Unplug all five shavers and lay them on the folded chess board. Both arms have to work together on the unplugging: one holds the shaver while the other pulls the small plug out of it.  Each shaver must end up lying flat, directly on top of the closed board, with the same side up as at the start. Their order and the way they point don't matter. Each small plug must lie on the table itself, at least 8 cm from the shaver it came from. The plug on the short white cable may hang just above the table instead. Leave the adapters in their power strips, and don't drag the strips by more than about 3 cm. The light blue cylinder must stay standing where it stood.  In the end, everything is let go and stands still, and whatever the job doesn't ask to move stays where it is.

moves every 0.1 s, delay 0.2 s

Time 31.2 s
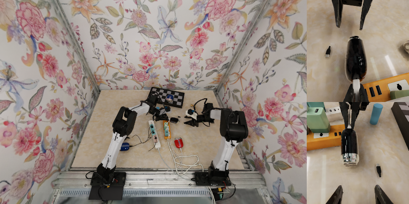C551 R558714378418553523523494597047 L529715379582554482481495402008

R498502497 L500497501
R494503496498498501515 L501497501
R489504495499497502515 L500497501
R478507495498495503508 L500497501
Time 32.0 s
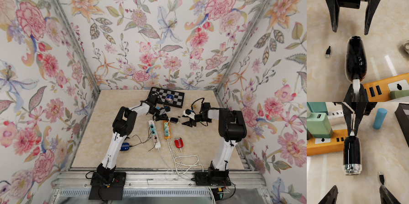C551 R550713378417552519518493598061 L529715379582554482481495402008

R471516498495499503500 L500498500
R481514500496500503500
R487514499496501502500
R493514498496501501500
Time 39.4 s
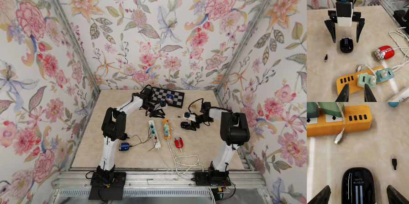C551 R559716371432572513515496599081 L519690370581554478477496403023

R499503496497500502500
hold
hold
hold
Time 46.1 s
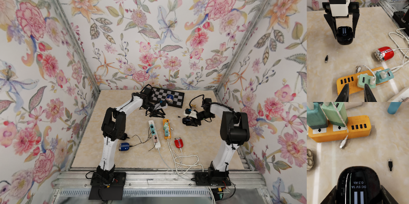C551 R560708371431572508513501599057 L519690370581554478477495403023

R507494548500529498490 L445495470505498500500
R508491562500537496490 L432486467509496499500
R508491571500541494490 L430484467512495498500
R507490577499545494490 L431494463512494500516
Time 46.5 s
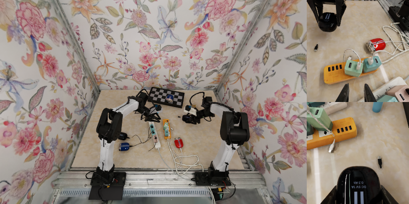C551 R560707380434573520533504594057 L505693362581556479481492402023

R509491580499547494490 L432506461510493501516
R511493580498550494490 L433514460509492503520
R513492579499552494490 L434517460509490504512
R515489576500554495490 L435518458509489506518
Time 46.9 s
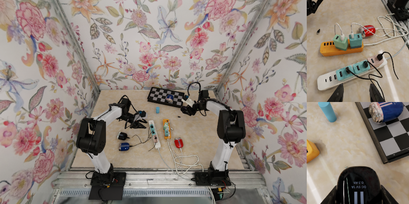C551 R560705401450577540567505574057 L482694351582557493492499400043

R516487573502556496490 L436518456509488508512
R519485568505557497490 L437518455508487509510
R522485562506558497490 L439519451505486510500
R522490553507557497490 L452523453503489509500
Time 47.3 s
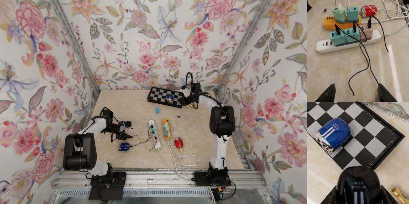C551 R559702423475579556593503537057 L460699341577562513510509401062

R522493548509555496490 L466527457501492508500
R517510536508543496490 L488526468499498505500
R512524527506531495490 L501522479498501502500
R510531518504520495490 L506513488
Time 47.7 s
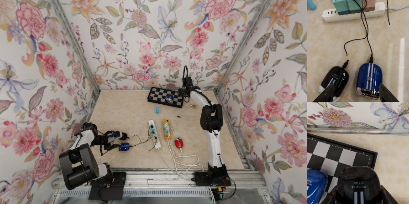C551 R559701439503576565600503493057 L445707330568568527525513404064

R508527517504514495490 L504507493
R507513515506510496490 L504504493
R506499515508508496490 L505503491
R506497512507507496490 L506503490
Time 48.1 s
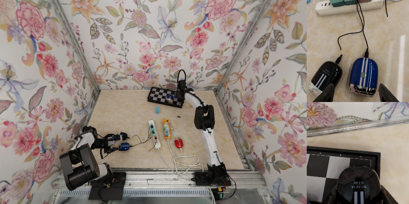C551 R559713442511578562598501481057 L444709330567569527524515404064

R506496511507506496490 L506503490
R506496510507506495490 L505502492
R506496509506505495490 L503500494
R507496509506505495490 L502499496
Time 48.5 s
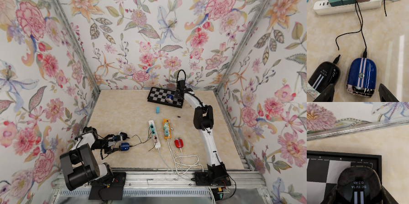C551 R559713443512577562598501480057 L445710328568569526524513404064

R507496509506505496490 L502499496
R506496508505505496490 L502499498
R506496506504504497490
R504496504503503498490
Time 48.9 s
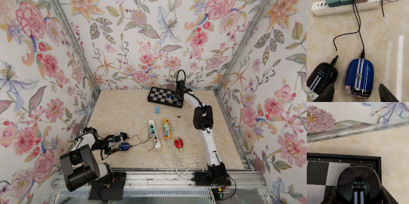C551 R560713444515575564597500477057 L446710328568569526523513404064

R503496502
R502497501
R501498501
hold
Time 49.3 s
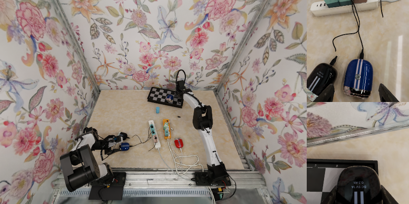C551 R561713445518574565597498475057 L446710327568569525523513403064

hold
R500498500500499500514 L502503501499502500500
R500498500500499500512 L504507502498503499500
R499493498500499500509 L507514503496506498500
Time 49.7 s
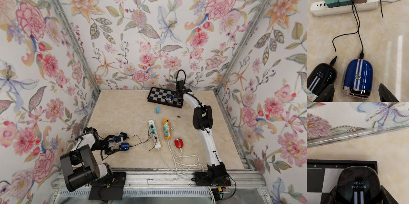C551 R561713445518573565597498475059 L446710327568569525522513403064

R499488496 L507520506495507498500
R498474492 L506522508496507498500
R497458488 L503521510498507499500
R494445483499498500500 L500518511500506500500
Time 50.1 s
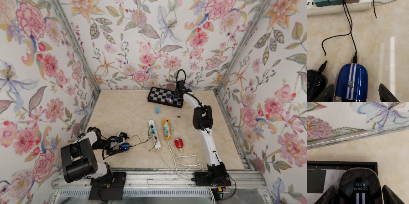C551 R561712445518573566597498475069 L450715326573567513515502401064

R491433479500496500500 L499516511501505500500
R484437474501489501500 L498514507501504500500
R479448471501483501500 L498512506500504501500
R473468466500477500500 L497509506501504501500
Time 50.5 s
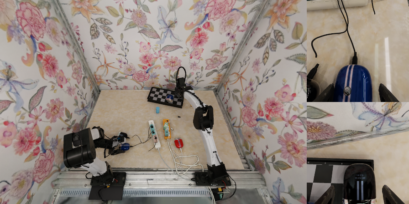C551 R559700442517573566597499477069 L451720327575566507511498401064

R468480469500473500500 L497506507503503501500
R463488470501471501500 L496505507503502501500
R461486471503469502500 L497503506503502501500
R461482469506468503500 L497503505503502501500
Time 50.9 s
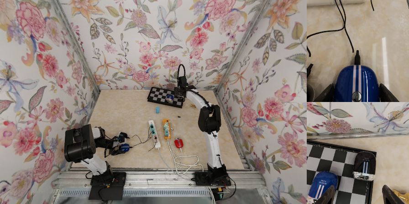C551 R553694432504574567600498497069 L451722327575566505509497400064

R460477469508468503500 L497502506503501501500
R459473468510468504495 L497502506503501501500
R458473467511468505495 L497502505
R459475464511468506494 L498502503501501501484
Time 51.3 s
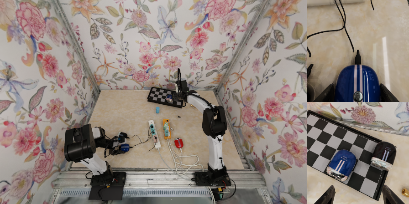C551 R544694422485573567597499523067 L451722328575566505508498400064

R461476462511468507500 L498501502501500501484
R462476461511469507494 L499500502501500501490
R462476459511469508500 L499500501500500501491
R462476457512469509494 L499491501500500501491
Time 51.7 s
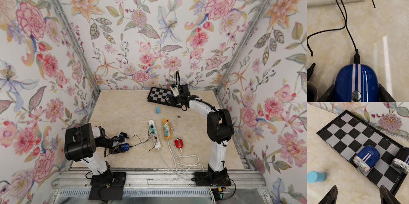C551 R534691412464567565588500548059 L451722328575566505507499400057

R462478455511469510500 L499481501
R464479454511469511495 L507462509500502500490
R465480453511469512500 L517444515499505498490
R467483451511469513494 L535444531496509496490
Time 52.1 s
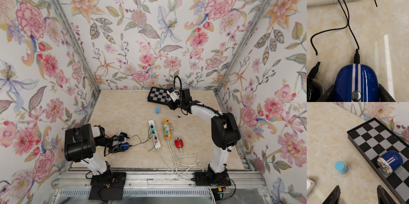C551 R526688400444558559573502568052 L449719331573568506506503400057

R469484450510469514500 L547451540493511494490
R470486448509469514500 L555459545490509493490
R471487447509468515500 L555462547488506493490
R472489446508468515500 L554459547489502493490
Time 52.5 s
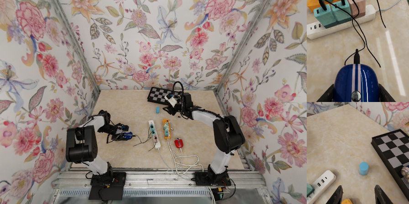C551 R518688388425548546554504584047 L461704347571570497489508401057

R473491446508468515500 L554456547490500493490
R470491456506474513500 L551460540490498494490
R468493466505479510500 L547465534490497494490
R472495477503486507500 L535476520489497495490
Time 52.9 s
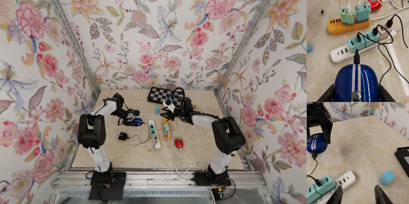C551 R511687376411536529532504595047 L477693367572569492483507402057

R480501485500490504500 L525483511490496495490
R490502490499494502500 L514489501490497496490
R495500492498495502500 L509491496492497495490
R496498493498496502500 L507492495494498495490
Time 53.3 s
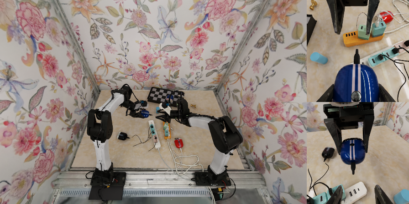C551 R504686373407531522523501597047 L485689374572569491484504401057

R496499492498496502500 L507493495495499495490
R496500492498496501500 L507493495495500495490
R497500492498495501500 L507493495496500495490
R497501493498496501500 L506494496497500495490
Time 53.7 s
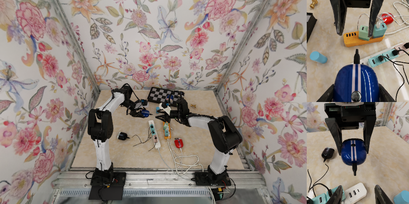C551 R504686373407530522523500597047 L485688374572568490486501401057

R498501495498497501500 L505495498498500497490
R499502496 L503497499
R500502498
hold
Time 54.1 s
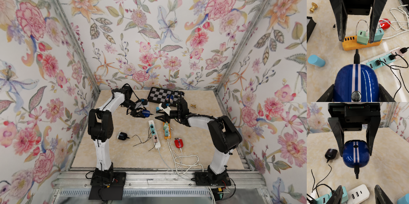C551 R503685371406529518520502598047 L487687373575565488486499401057

R501502500
R501502500
R501502500
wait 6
R495502501500499499500
R490503501
R482502503501497500500
R477499504502496501500
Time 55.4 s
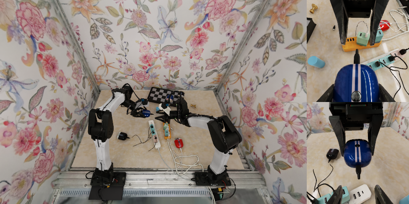C551 R502687371406530517519503598047 L487687373575565488486499401057

R480496506503497501500
R486495505503498501500
R493494504502499501494
R496494504502500501494
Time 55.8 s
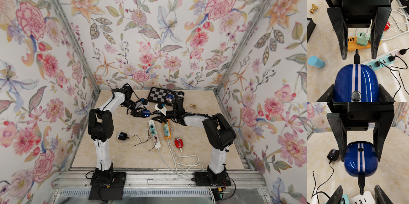C551 R496688371405529513514503599047 L487687373575565488486499401057

R497495503502500500484
R498496502502500500487
R498496502502500500465
R498496502502500501472
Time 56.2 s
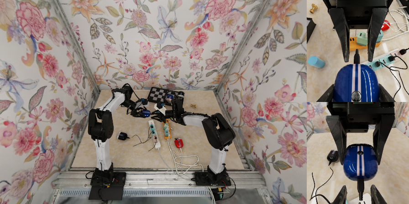C551 R496688371405529513514503599029 L487687373575565488486499401057

R498496502502500501490
R498496501502500501493
R502496501502500501493 L495500502
R507496500502500501493 L492500502
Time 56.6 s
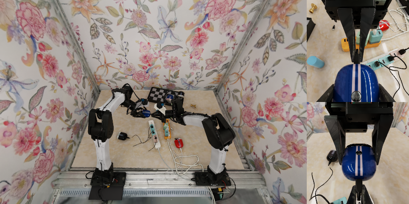C551 R496688372405529513515503599008 L487687373575565488486498401057

R516496498 L484500503
R524496497 L478500503
R529497494 L473500503
R534498494 L468501505
R533500495 L465503506500497503490
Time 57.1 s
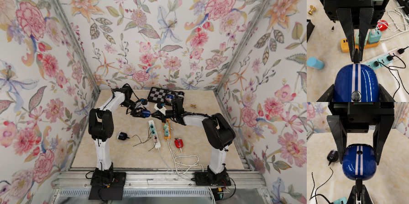C551 R497687371405528512513501599008 L487686372576563485482499402057

R525499496 L471503505500497503490
R511497491 L490503496
R505496489500497500493 L500502493
R505496490 L500501493
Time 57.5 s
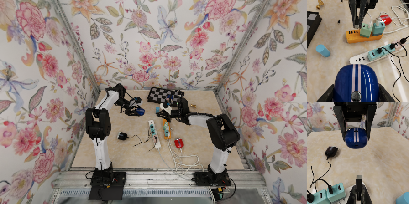C551 R505687373405529515516502599008 L477686376576565491488500401057

R505496491 L500501494
R505495492 L500501494
R505495492 L500501494
R504496493 L500501495
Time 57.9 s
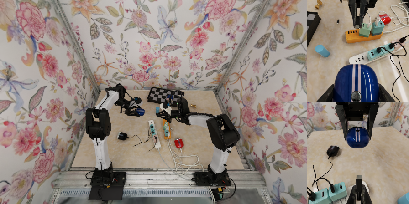C551 R505688372405529514515502599008 L477686376575565490487500401057

R502499496 L500501496
R501502498 L500501497
R501503499
R501502500
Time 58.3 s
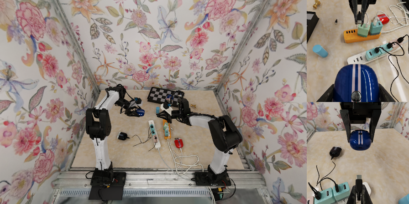C551 R506686370405528513514501599008 L477686375575565489486499401057

hold
hold
hold
hold
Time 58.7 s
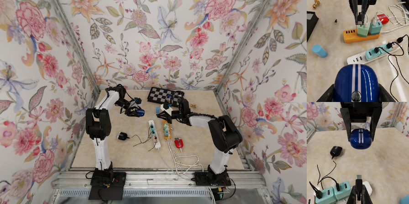C551 R506686370405529512514502599008 L477687375575565489486499401057

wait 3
R508502504500503499493 L503500508500497500490
R516503507500505497493 L507500516500493499490
R535511514499511494493 L516503535501484500490
R551517519498517492493 L523505552501476500490
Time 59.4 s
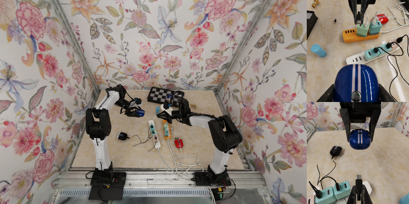C551 R507687370405529514515502599008 L477687375575565489487498401057

R562528522498521490493 L530508566501469500490
R565536522498523490493 L532510575501465500490
R564541521498522491493 L533512582501460500490
R563543520498522492493 L533511586502457500490
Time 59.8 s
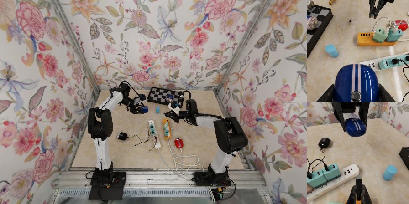C551 R525693376412536530533504594008 L486689387574567505509496401057

R563539523500522492493 L534505589505454499490
R563541525500523492493 L534496593508452497490
R563542525499522492493 L532488594511448495490
R564541525498522493493 L529484593513446493490
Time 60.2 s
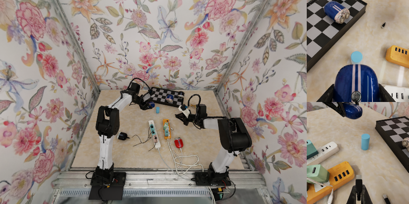C551 R546705381424544547554504584008 L498698405564572527545493411057

R550539521499517494493 L525485587515447492490
R537539516500513495493 L523487581516448492490
R519533509501508496493 L519500564515459493490
R508526505501504497493 L516511549514470494490
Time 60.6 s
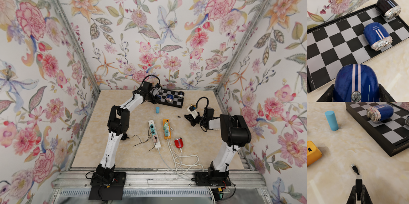C551 R564716388437549560570504571008 L510701426545570556579498438057

R504515504502502497493 L509515533511480495490
R503508505502502498493 L508511529511486495490
R502506504502502498493 L506496527512490494490
R502507503 L505489525512492494490
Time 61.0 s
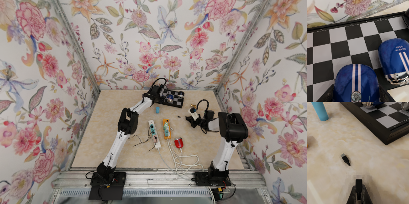C551 R565721388438550561572503570008 L517713432533569564589500454057

R502508502500502498517 L502488521511494495490
R502509501499502498517 L500488519510494496490
R504501497499501499514 L499489518509495497490
R505490495 L499489517509495497490
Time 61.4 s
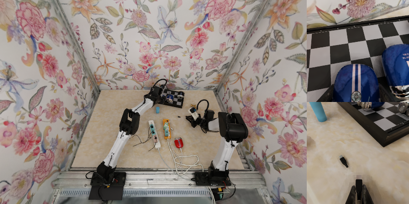C551 R566721389440549563572501569023 L517713434533566567590499457057

R500476480498504499500 L500489517509495497490
R494464467497507498500 L500489517509495497490
R482465452495512497512 L500489515508496497490
R472475445492516497512 L500489512506497497490
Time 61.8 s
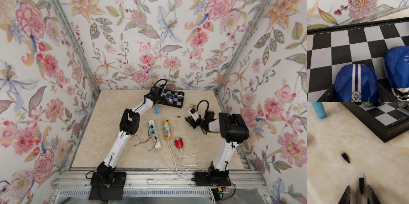C551 R566718383442552563574501567024 L517713436531565570591500459057

R469489439489519498525 L501489508505499498490
R474494439487523498519 L501490505503500498490
R482491442488524499529 L502491503502500498490
R487490442489525499519 L501493502
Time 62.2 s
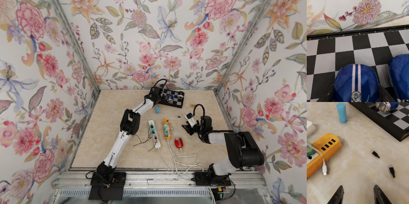C551 R553710363450557565580501560053 L517712438530562573592501461057

R494495439489523499521 L502494501
R499502435488521499512 L501497500
R506515447489519498507
R511524461490518497500
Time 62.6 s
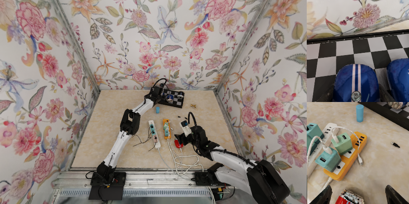C551 R541703343455558567585505552084 L518711439531560574592500461057

R516528483493516496500
R516524497496514496500
R512511505499510499500
R505499506502507501500
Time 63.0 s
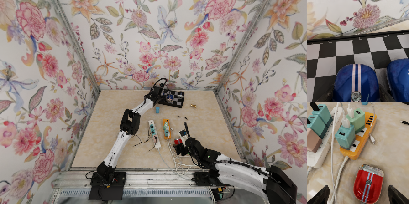C551 R542710332464566565590506544084 L518711439531560574592500461057

R502493506503505503500
R500491506503504503500
R501492506503503503500
R500492505503503503500
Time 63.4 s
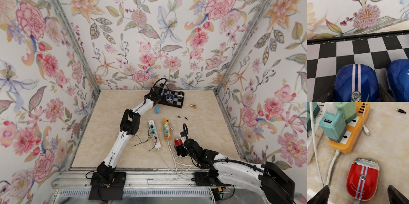C551 R544713332467568566591505541084 L518711439531560574592500461057

R500492504503502502500
R500495503
R500498502
hold
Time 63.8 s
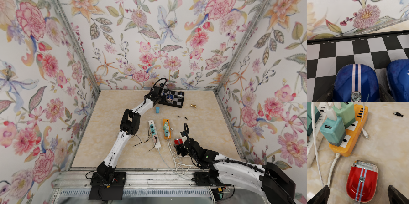C551 R544711333467566568592506539084 L518711439531560574592500461057

hold
hold
hold
R499504503497503499493 L500499500500500500514
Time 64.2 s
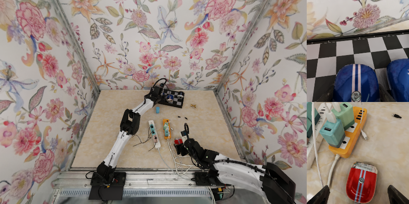C551 R544711333467565568592506539084 L518711438531560574592500461057

R499507506495506499493 L500499500501500500511
R497515512490510497500 L499489498501500500508
R496521516487514495500 L498482495
R496522515488513494500 L494459487
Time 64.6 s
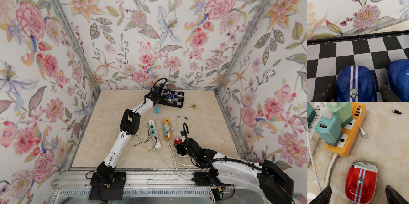C551 R544714334472570566594505535078 L518710439531560574592500461068

R497522511489511494500 L491437480
R500514506493508496500 L488437465502501500500
R501510504495505497500 L488448453504501499500
R503506501497503498500 L487473439505502499500
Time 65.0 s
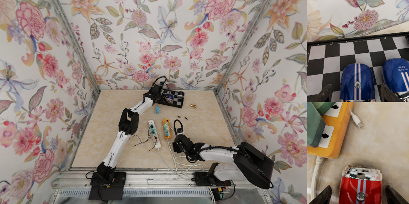C551 R542722338485580558597501524078 L515698435531560574592500461068

R503503500498502498500 L492486436507502497500
R503501500499501498490 L492491433509502497500
R502501500499501498490 L490486433511501495500
R502501500499501498475 L489477432513500494500
